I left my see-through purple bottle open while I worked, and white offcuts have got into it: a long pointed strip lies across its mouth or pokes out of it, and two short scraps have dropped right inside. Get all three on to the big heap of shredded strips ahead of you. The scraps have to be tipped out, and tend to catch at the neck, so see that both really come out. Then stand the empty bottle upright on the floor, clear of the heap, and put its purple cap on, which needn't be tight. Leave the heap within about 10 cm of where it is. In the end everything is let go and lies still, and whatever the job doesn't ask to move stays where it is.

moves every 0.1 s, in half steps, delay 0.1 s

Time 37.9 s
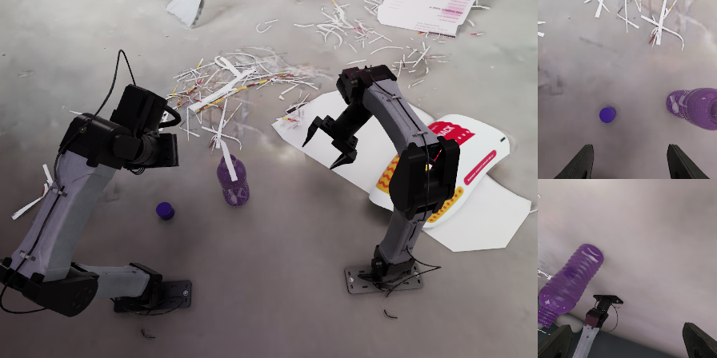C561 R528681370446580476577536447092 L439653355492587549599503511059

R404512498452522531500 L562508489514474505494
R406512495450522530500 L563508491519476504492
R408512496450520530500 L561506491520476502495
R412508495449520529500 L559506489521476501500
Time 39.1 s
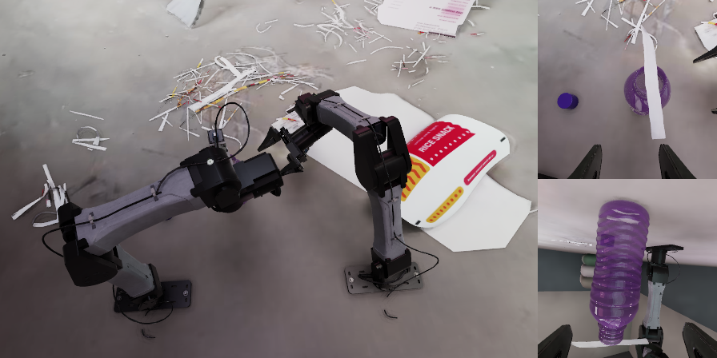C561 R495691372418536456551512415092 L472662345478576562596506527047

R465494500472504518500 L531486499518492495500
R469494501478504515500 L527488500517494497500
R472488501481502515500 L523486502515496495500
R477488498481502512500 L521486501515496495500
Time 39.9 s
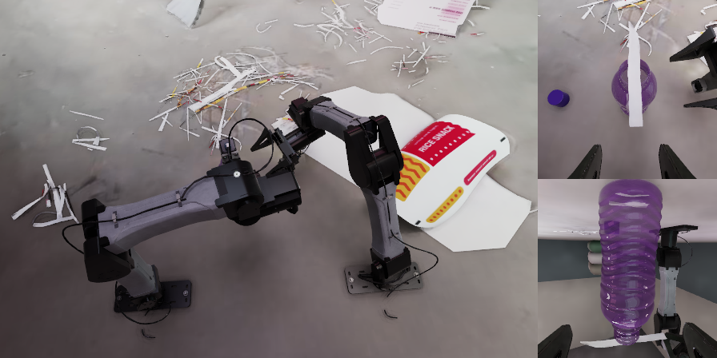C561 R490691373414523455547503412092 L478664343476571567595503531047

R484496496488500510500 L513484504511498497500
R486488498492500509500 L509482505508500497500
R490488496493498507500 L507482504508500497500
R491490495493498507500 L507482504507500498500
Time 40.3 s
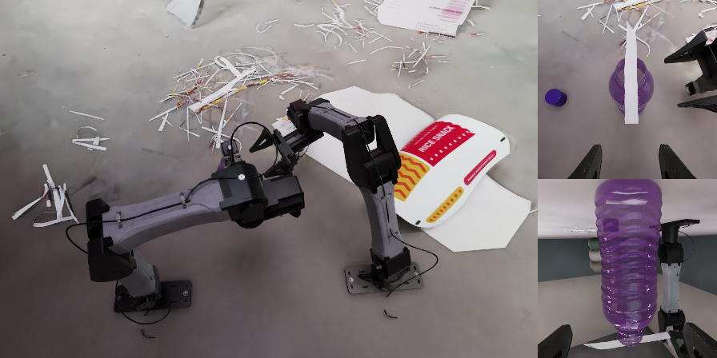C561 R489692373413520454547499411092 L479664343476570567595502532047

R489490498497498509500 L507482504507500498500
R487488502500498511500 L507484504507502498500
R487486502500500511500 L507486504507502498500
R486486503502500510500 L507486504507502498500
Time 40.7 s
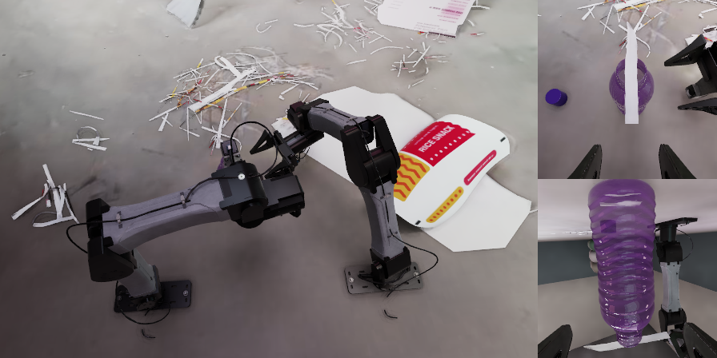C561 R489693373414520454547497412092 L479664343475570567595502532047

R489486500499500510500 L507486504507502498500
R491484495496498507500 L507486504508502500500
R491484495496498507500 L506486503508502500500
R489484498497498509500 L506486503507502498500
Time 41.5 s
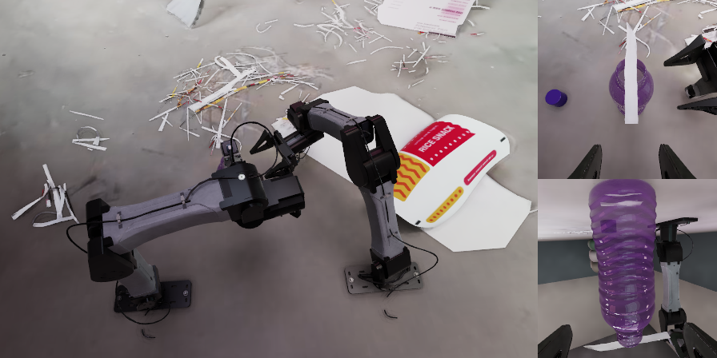C561 R489693372414520454547496412092 L479664343476569568595502532047

R487486502502500510500 L506486503507500498500
R489486498497498509500 L504486504507500498500
R491484495495498506500 L507486504507502498500
R489484498497498509500 L507486504507502498500
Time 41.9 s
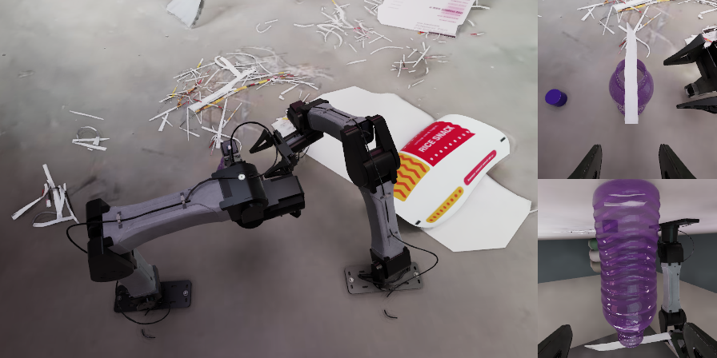C561 R489693373414520454547497412092 L479664343476569568595502532047

R487486502502498510500 L507486504507502498500
R487486502502498510500 L506486503506502500500
R487486502502498510500 L504486504506502500500
R487486502502500510500 L507486504507502498500
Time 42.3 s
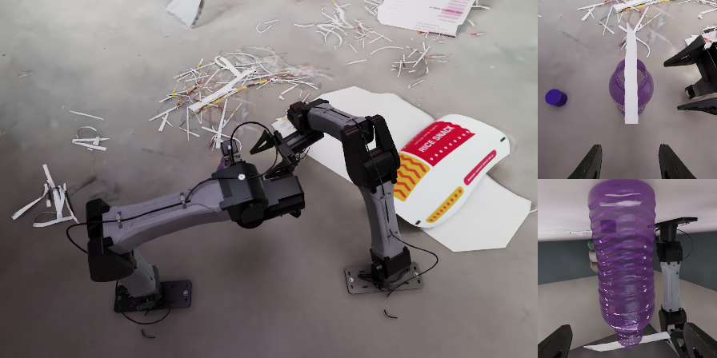C561 R489693372414520454547496412092 L479664343476569568595502532047

R486486503502500510500 L507486504507502498500
R489484500499498510500 L504486504506502500500
R491484495496498507500 L506486503506502500500
R487484499500498508500 L506486503507502498500
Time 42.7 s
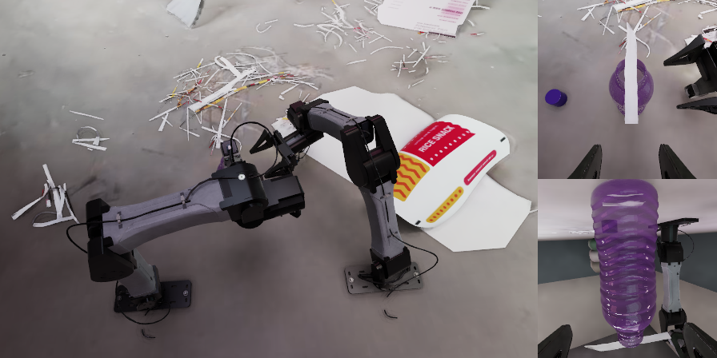C561 R489693372414520453547495412092 L479664343476569568595502532047

R486484503503500511500 L507486504507502498500
R487484502502500510500 L507486504507502498500
R489484498497498509500 L506486503506502500500
R491484495496498507500 L504486504506502500500
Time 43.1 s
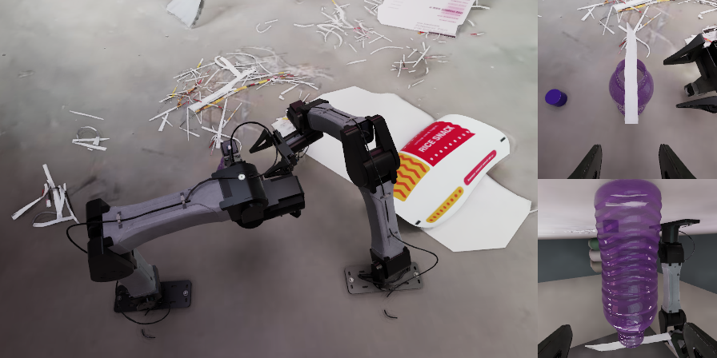C561 R489693373413520454546498411092 L479664343476569568595502532047

R490484496499498510500 L507486504507502498500
R489484500502498510500 L507486504507502498500
R489484500502498510500 L506486503507502498500
R487484502502498510500 L498502523506502500500
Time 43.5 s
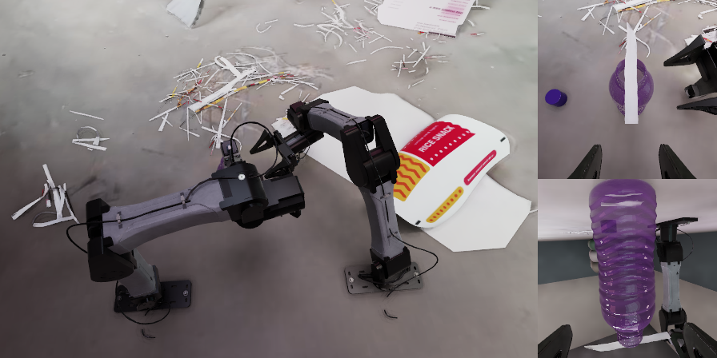C561 R489693373414520454547496412092 L479664343476569568595502532047

R487484502502500510500 L490516543
R487484502502500510500 L476528555503502506500
R489484500499498510500 L462524558503502508500
R490484496496498507500 L463512548503504506500
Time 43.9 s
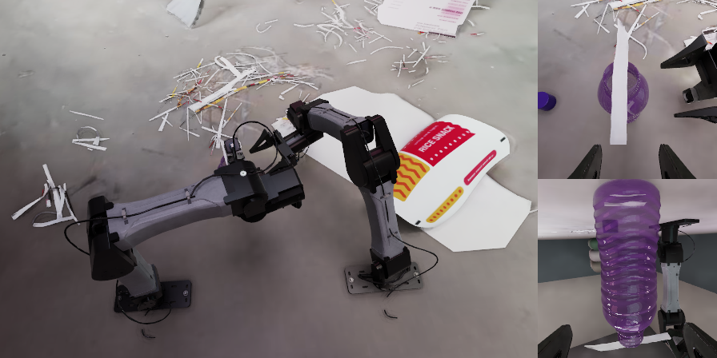C561 R489693373413520454547497412092 L480670349476569568594500533047

R489484500502498510500 L466508539503506506500
R486484503503500511500 L474500525503506506500
R487484502502500510500 L482494513502504504500
R490484499499498510500 L489488506
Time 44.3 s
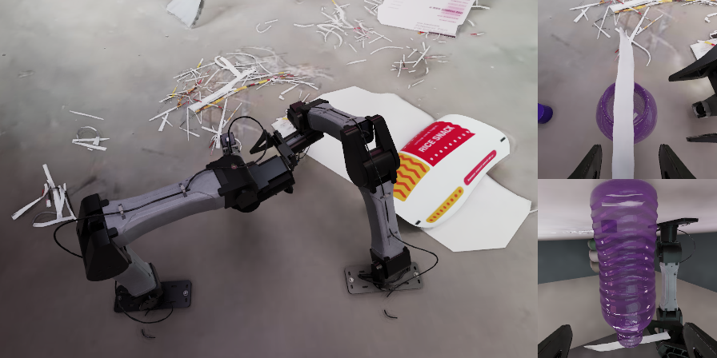C561 R489693373413520454547498412092 L476674355475569568595501532047

R491484495496498507500 L490484505
R489484498500498508500 L492486503
R487484502503500511500 L492486503
R487484502502500510500 L492486503
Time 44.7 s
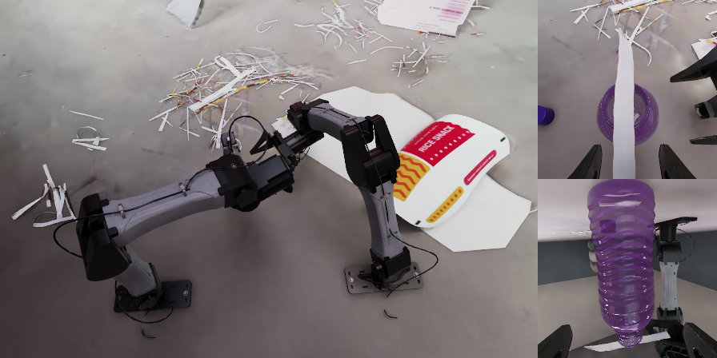C561 R489693373414520454547496412092 L476674355475569568595503532047

R489484498497498509500 L490484502504500498494
R491484495496498507500 L490486502504500498494
R489484498500498508500 L490486502504500498488
R487484502502498510500 L490484502504500498488
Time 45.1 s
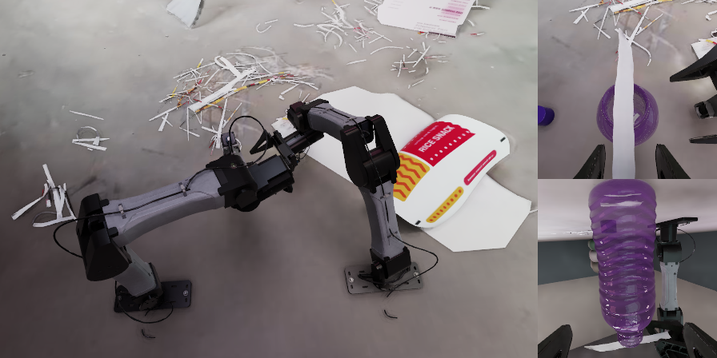C561 R489693373414520454547496412092 L476674355475569568595503532039

R489484500502498510500 L493484502504500498488
R487484502502498510500 L493484502504500498488
R487484502502500510500 L492484503504500498488
R487484502502500510500 L492484503504500498488
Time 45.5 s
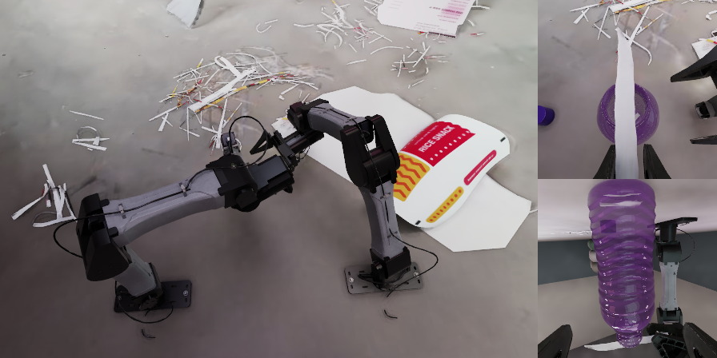C561 R489693373414520454547497412092 L476674355475569568595503532018

R489484500500498508500 L493484502504500498490
R490484496496498507500 L493484502504500498493
R489484498500498508500 L492484503504500498493
R487484502503498511500 L492484503504500498495
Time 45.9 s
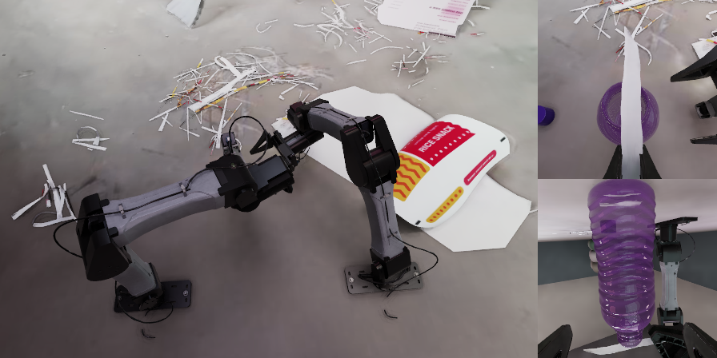C561 R489693372414520454547495412092 L476674355475569568595503532013

R487484502502498510500 L493484502504500498504
R467486491503492511500 L493468502
R446488479502488510500 L492452503
R434490471502484510500 L491432527504502496500
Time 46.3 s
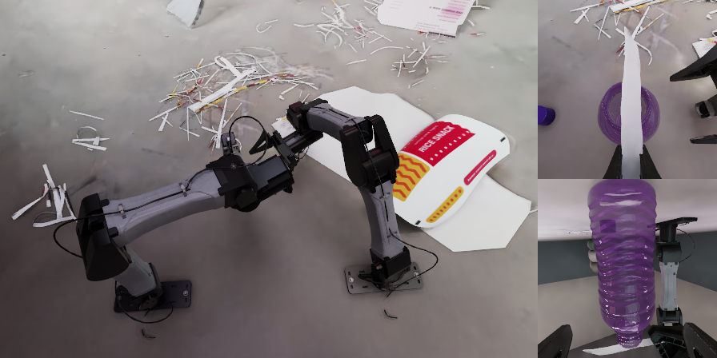C561 R488693372414520452548497412092 L476674355474569568595504531013

R434488468497484509500 L493420554505502491500
R447488481496488507500 L489432556
R454488485496490507500 L489456564497506500500
R456488486497490509500 L494478574494508503500
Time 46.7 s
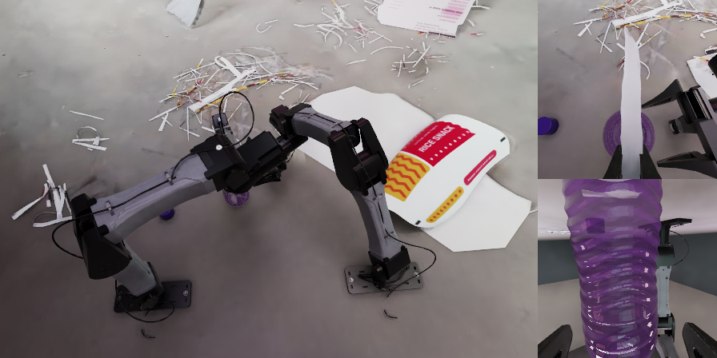C561 R479694366419520445555497417092 L473664362476568569594500533013

R454488482497490509500 L495488588492508503500
R457488482497490509500 L495498588489512506500
R463486481496492507500 L496504586490514505500
R466486487496494507500 L494508585490516505500
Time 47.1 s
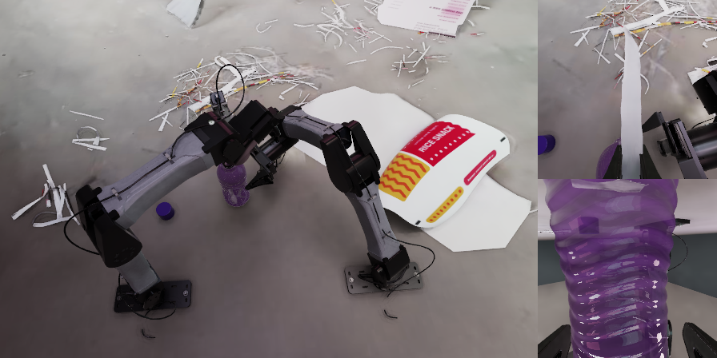C561 R474694363422520441560498420092 L471663376476570567594501533013

R473486491496496507500 L498504561492514503500
R477486495496496507500 L499508562492516503500
R481486496496498507500 L501510569494518500500
R483486498496498507500 L496516584494518500500
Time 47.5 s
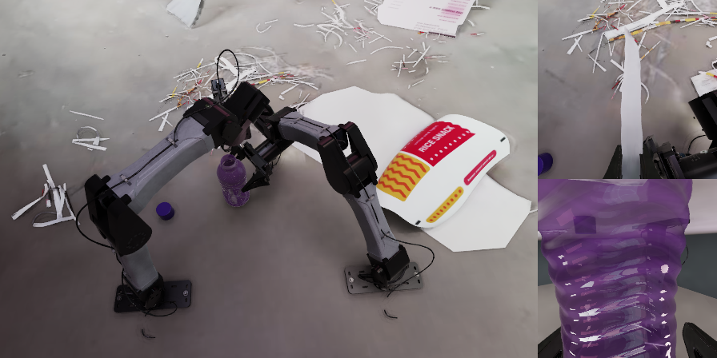C561 R472694362423520440561498421092 L469666387478573565596504528013

R486486495495498506500 L495514561493516502500
R488486495495498506494 L498514561493518502500
R488486495496498507494 L499514568496522499500
R488486495496498507488 L496520584496522499500
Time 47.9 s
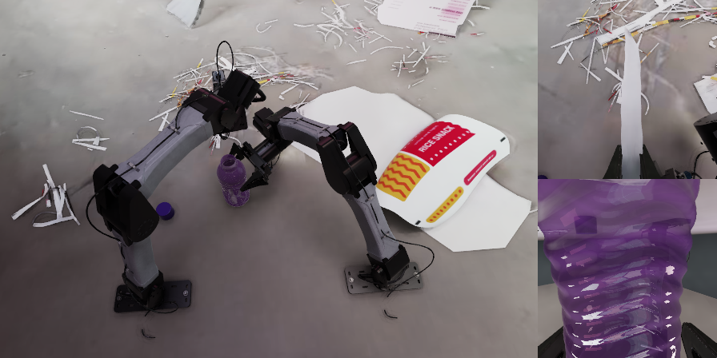C561 R471694362423520440561498421088 L467671397481575563597506523013

R488486495496498507488 L495518561494518500500
R488486495496498507488 L499520562494520500500
R488486495496498507488 L501518569499524499500
R488486495496498507494 L497522582500524497500
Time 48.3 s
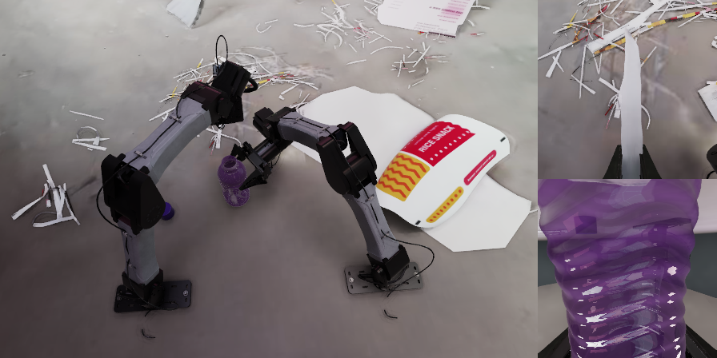C561 R471694362423520440561497421080 L465676409486577562599506514013

R488486495496498507494 L494520560499520499500
R488486495497498509494 L496524560499522499500
R488486495497498509504 L499522568503524497500
R490486493496498507500 L496528581503526497500
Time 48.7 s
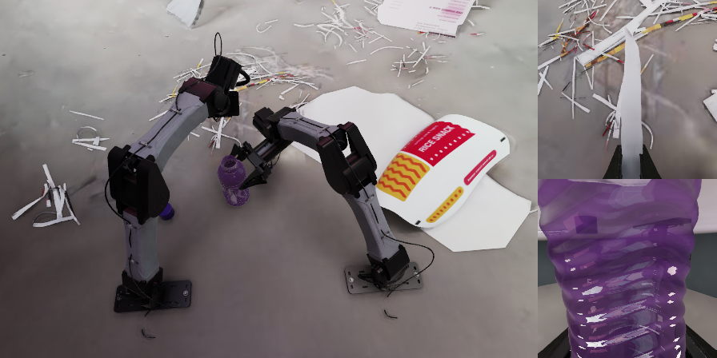C561 R471694362423520440561498421080 L463681418491578562600506507013

R490486493496498507500 L494524560501522499500
R491482495496498507500 L496526560501522499500
R491476495496498507500 L498524567506524497500
R494470495496498507500 L496530578507526496500
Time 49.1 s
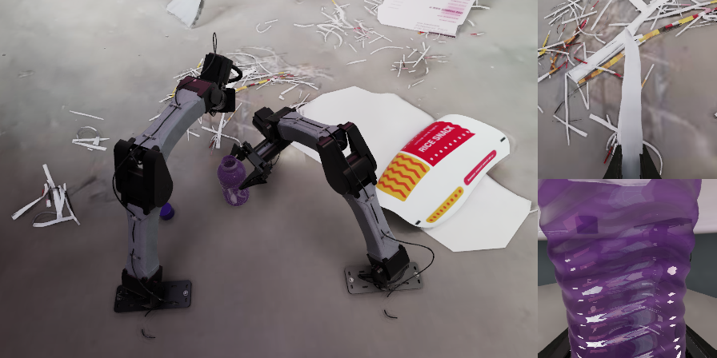C561 R471694362422520440561498421080 L461687428496578562600506499013

R493470496497498509500 L492528558503520497500
R490458499500498511500 L492532555504520496500
R489446500502498513500 L497528565510522495500
R487436502503498514500 L494532574511524494500
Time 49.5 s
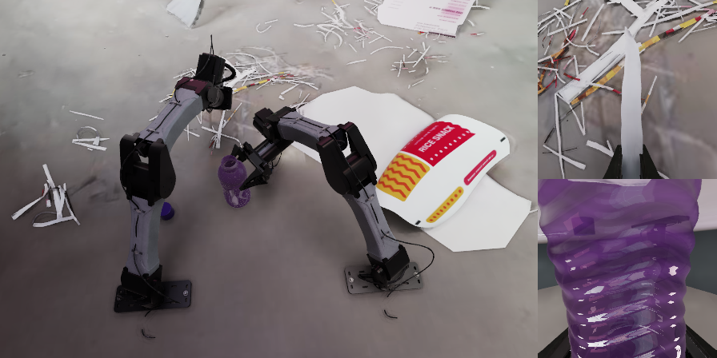C561 R472693362423520439561493421080 L458695438503577564599504490013

R487440502505498515500 L492528555506520497500
R489436500505498515500 L489536553507518498500
R490430499505498515500 L492534558511520497500
R489422500506498517500 L491540565513520495500
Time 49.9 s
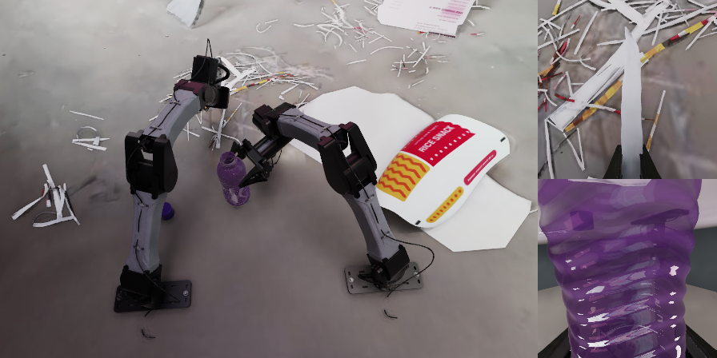C561 R471690362423520439561492421080 L455702446507575565599504484013

R489428500508498515500 L490536548508516497500
R490434499508498515500 L490536540508514497500
R491440497508498515500 L496526537508514497500
R491444497506498517500 L498522537510514495500
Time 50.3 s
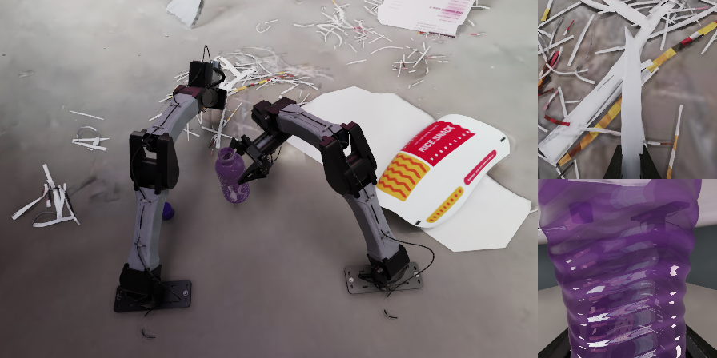C561 R471686362423520439561491421080 L453710453512573568598503479013

R491444497509498517500 L496524534508512497500
R491446497509498517500 L495522528506510497500
R491448497508498515500 L497510524506508497500
R491448497506498517500 L502502518508506497500
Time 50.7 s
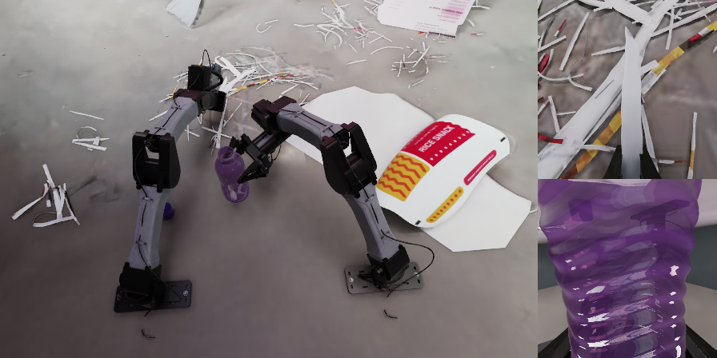C561 R471685362423520439561492421080 L451716456515572568597503476013

R491450497508498515500 L502500515508506497500
R491452497508498515500 L502510510504504498500
R491454497506498517500 L501524501
R491456497506498517500 L500530500
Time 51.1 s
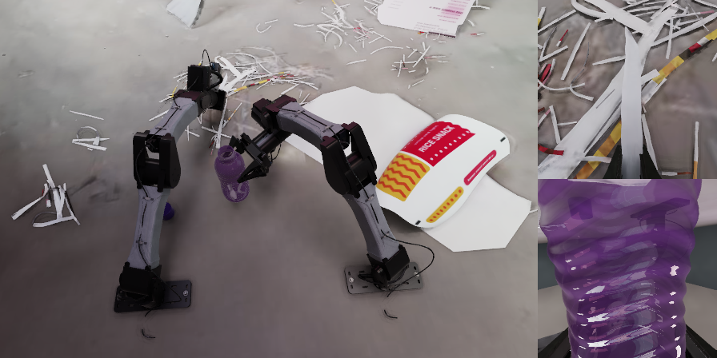C561 R471685362423520439561492421080 L452715458515569571597503475013

R491456497506498517500 L499532499
R491456497505500515500 L500530497
R490456499505500515500 L500524500
R493458496502500513500 L500524500
